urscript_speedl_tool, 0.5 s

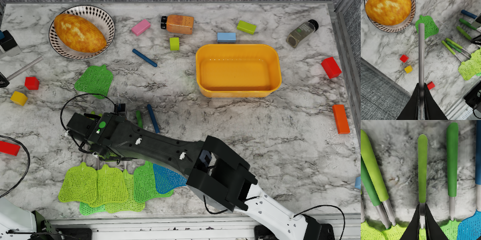R -140 835 230, 1 99 17, 100 -1 5, 8. L -412 657 349, 26 94 21, 65 -1 -76, 8. Camera 850, 2 93 36, 100 -2 0

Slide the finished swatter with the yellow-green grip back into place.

speedl(in_tool([0.002, -0.002, 0.000, 0.00, 0.00, 0.00]), a=5) # right
rq_move(193) # right
speedl(in_tool([0.000, 0.000, 0.000, 0.00, 0.00, 0.00]), a=5) # left
rq_move(255) # left
